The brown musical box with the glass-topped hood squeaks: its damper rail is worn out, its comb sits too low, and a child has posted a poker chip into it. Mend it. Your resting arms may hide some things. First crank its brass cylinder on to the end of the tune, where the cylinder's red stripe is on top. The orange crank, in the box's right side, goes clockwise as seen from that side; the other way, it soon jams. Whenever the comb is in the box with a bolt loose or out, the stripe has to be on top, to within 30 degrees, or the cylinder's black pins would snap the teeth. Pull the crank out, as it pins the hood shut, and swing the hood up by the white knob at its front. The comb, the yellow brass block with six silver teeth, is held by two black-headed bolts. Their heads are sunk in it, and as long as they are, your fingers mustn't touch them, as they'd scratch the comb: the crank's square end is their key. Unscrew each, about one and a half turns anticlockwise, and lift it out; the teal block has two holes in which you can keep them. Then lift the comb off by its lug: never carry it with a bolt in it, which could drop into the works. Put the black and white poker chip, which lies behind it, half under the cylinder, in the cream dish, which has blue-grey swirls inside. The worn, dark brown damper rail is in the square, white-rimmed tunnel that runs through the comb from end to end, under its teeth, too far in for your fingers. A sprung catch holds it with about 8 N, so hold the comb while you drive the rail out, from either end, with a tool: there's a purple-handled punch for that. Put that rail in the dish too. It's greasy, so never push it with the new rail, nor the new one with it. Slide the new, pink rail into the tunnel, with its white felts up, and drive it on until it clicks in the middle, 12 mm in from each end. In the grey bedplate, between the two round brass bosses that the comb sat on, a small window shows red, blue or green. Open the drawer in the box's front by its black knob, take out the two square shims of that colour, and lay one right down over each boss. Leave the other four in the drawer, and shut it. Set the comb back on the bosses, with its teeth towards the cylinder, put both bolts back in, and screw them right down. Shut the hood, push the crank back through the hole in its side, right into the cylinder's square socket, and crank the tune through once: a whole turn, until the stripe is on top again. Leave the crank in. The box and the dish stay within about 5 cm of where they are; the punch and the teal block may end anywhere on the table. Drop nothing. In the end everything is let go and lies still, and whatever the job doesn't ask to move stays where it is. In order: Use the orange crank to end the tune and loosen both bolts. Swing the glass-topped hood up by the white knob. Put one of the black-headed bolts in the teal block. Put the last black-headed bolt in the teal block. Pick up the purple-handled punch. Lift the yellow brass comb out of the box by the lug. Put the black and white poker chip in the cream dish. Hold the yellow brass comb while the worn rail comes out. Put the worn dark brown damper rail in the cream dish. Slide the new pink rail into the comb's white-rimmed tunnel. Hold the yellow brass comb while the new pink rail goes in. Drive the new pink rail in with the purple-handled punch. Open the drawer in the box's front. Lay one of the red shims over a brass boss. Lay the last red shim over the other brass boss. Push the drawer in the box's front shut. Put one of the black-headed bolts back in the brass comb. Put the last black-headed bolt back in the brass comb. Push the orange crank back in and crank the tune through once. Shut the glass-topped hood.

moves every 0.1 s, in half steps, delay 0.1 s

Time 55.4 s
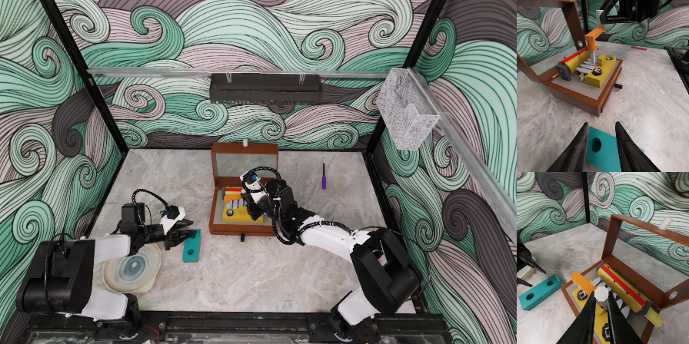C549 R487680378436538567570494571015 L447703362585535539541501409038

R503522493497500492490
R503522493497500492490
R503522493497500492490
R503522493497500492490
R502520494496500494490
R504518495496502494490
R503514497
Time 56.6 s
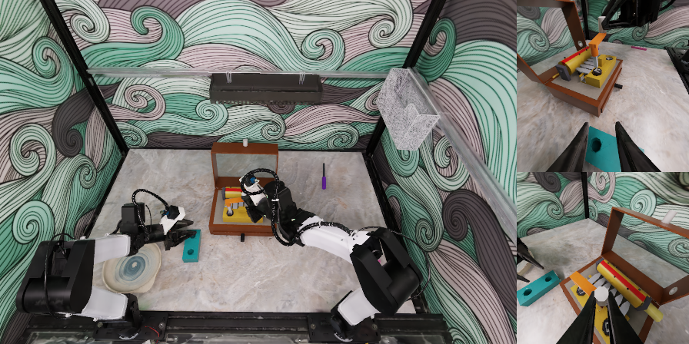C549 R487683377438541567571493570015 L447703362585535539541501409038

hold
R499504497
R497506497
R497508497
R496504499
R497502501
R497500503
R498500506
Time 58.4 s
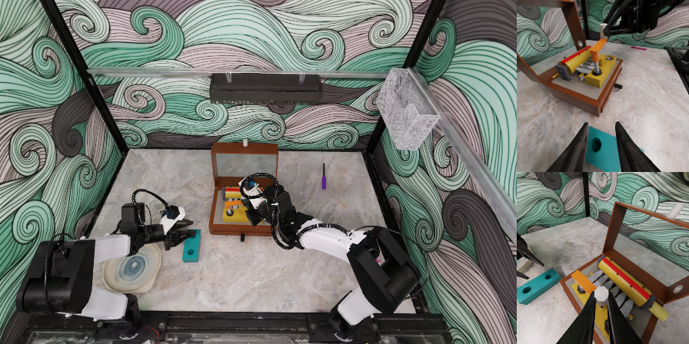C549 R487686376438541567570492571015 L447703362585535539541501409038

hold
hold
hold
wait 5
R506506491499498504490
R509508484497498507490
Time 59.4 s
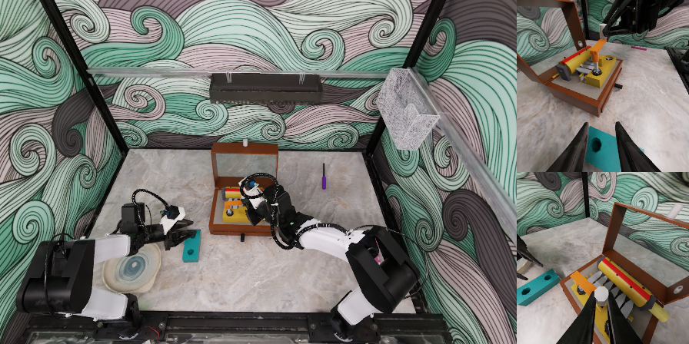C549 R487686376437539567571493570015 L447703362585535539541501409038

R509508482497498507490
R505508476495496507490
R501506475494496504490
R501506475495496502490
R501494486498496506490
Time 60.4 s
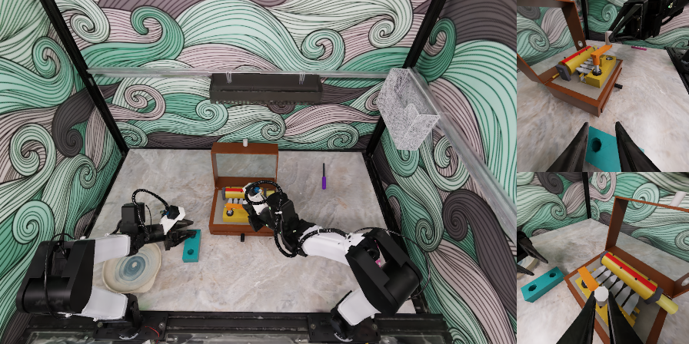C549 R488689373435538566571498570015 L447703362585535539541501409038

R499494497
R499494497
R499494497
R499494497
R498494499
R500494500
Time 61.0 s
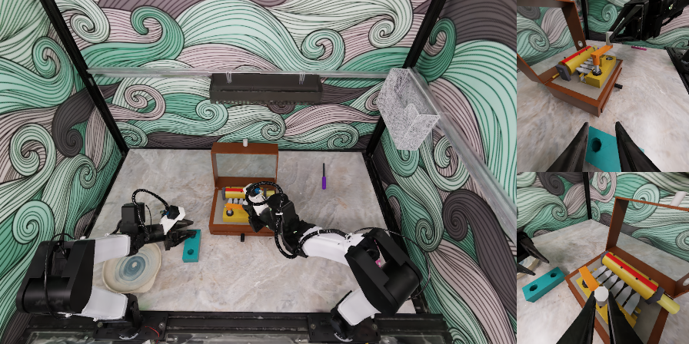C549 R488689373435537566571498571015 L447703362585535539541501409038

R500494500
R500494500
R502494501
R502494501
R501494503
R501498507
R504502512503500503490
R503502520
R500502528
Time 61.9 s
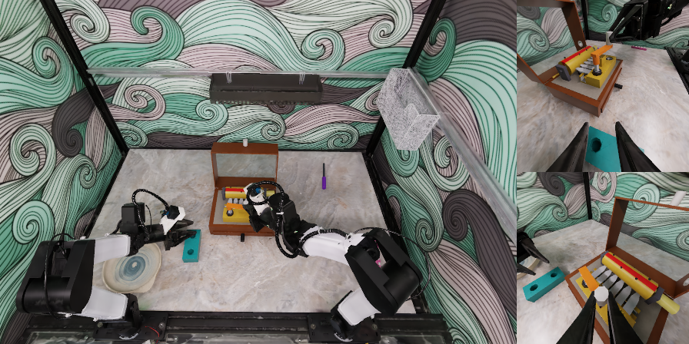C549 R489689373434537566570499571015 L447703362585535539541501409038

R494502536
R488500545
R479498552
R473496556
R458496556
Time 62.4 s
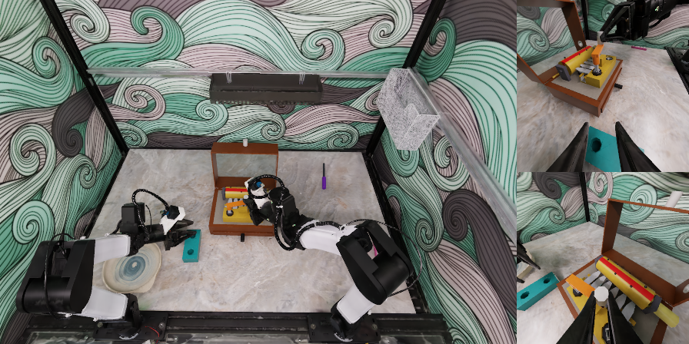C549 R487689382434536566571500570015 L447703362585535539541501409038

R448496555
R435496543
R428498534
R422500516
R422502507
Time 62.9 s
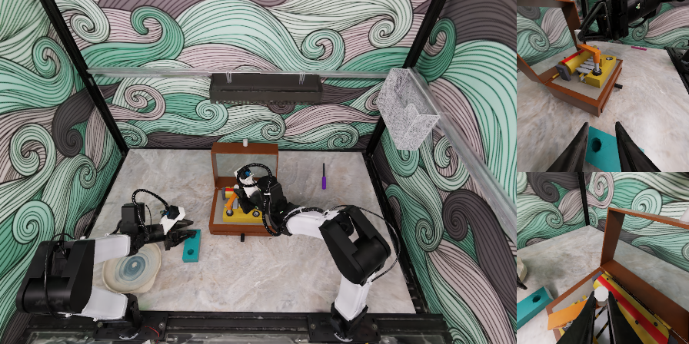C549 R476687390433534566570499571015 L447703362585535539541501409038

R424506491
R426508481
R439514475
R450520474
R464524473494504498490
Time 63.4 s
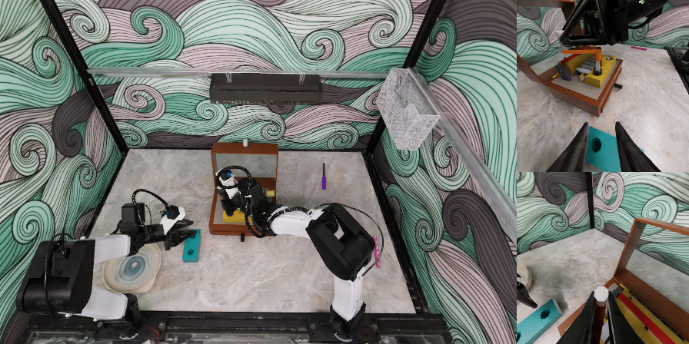C549 R464686386432533566569498572015 L447703362585535539541501409038

R470526473494504498490
R474528468494504498490
R481528467497504497490
R486528464497504497490
R491518464
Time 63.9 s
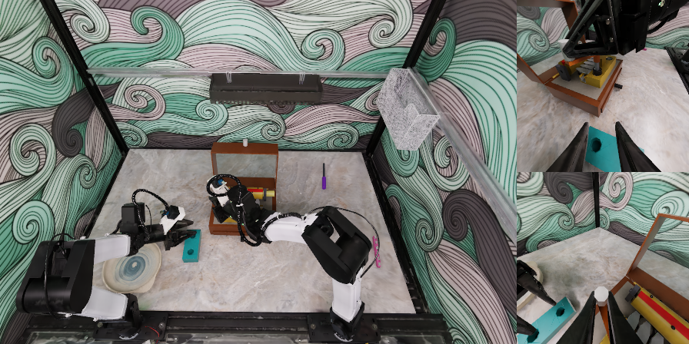C549 R459688379432534565569499573015 L447703362585535539541501409038

R499514461497506497490
R501516455495504496490
R501516464495504496490
R506514470495504496490
R509514473
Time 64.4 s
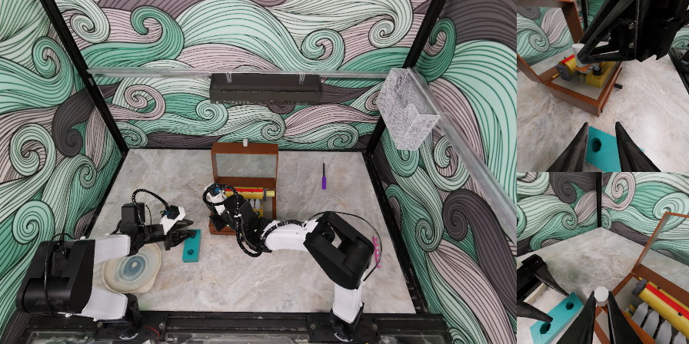C549 R459688372433533566569498572015 L447703362585535539541501409038

R509514471
R507514477
R501508496
R497502512
R497500514
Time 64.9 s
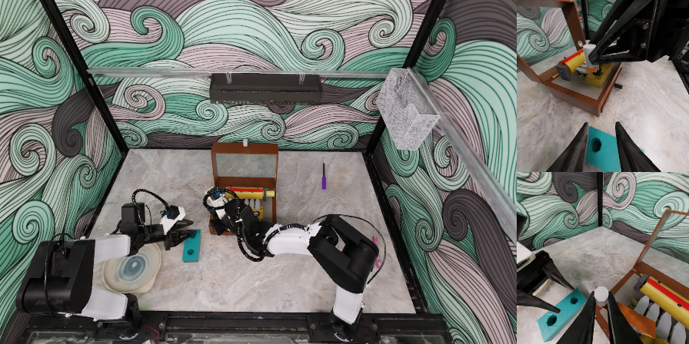C549 R460688370433534566569499572015 L447703362585535539541501409038

R493502508
R493500506
R493500506
R493500506
R495500507
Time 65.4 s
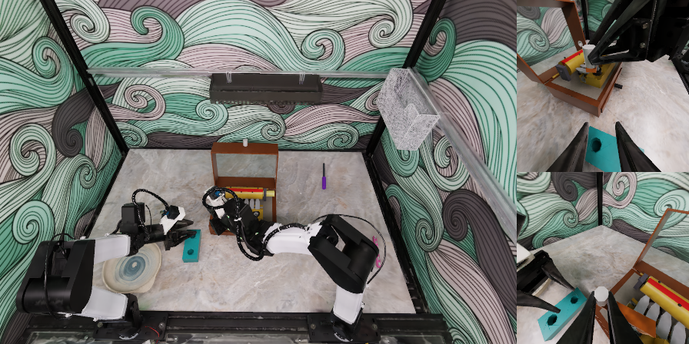C549 R459688370433535565569499572015 L447703362585535539541501409038

R495500507
R496504505
R499506504
R499506502
hold
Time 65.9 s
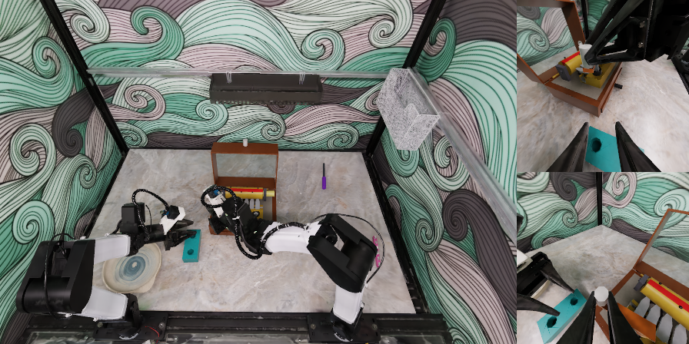C549 R459688371434536566570499572015 L447703362585535539541501409038

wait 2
R499492502499500502490
R501482503499500504490
R501474503
R502468501
R504460500499500508490
R509452499497498512490
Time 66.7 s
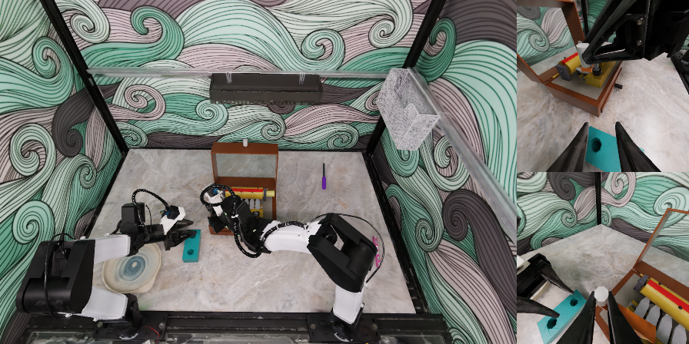C549 R458688371434537566571500571015 L447703362585535539541501409038

R509452499499498513490
R507452499502498512490
R501456496503498510490
R500462494503498508490
R500462494504498506490
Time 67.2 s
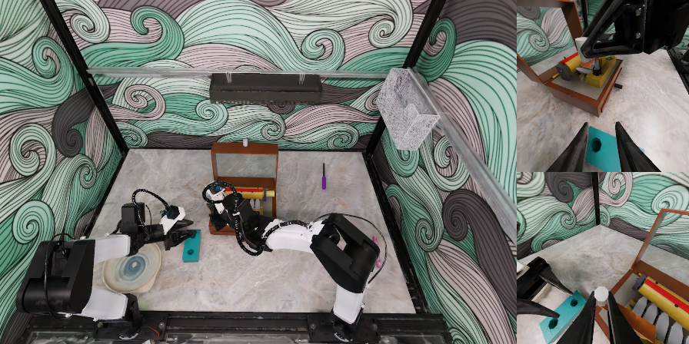C549 R460686372434537566571503570015 L447703362585535539541501409038

R500462494504496506490
R500466496504496506490
R499476497502498505490
R500492500
hold
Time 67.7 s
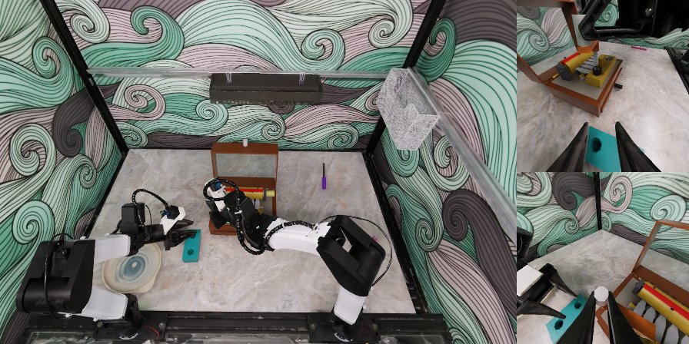C549 R459681371432533565570504571015 L447703362585535539541501409038

R502504501
R502504501
R502504501
R502504501
R502504501
R502504501
R502504501
R500504500
R500504500
R500496500499502504490
R502486501497506507490
R504466500493514519490
R509444499489522528490
R533436494484524528490
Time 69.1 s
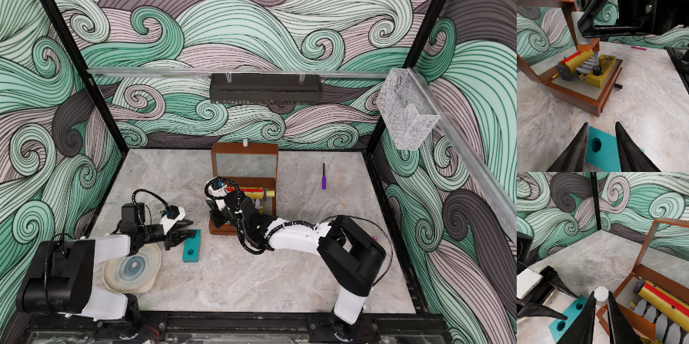C549 R460679372434532567573511567015 L447703362585535539541501409038

R553436491483524526490
R572456486484516513490
R587490481482508501490
R569524489483504493490
R568538486482500486490
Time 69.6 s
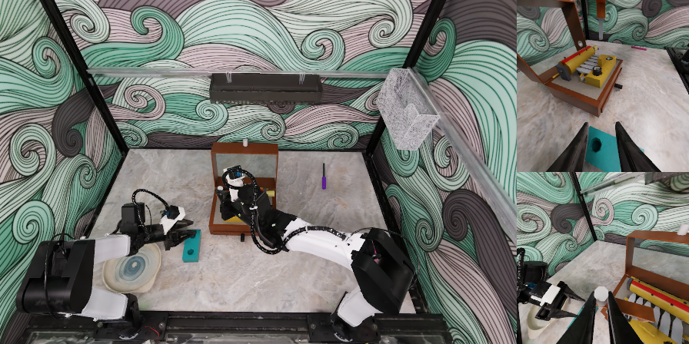C549 R473666371437529572578524558015 L447703362585535539541501409038

R565538477483494484490
R554532478486494488490
R561526477490494487490
R559532476491492486490
R548538476491492484490
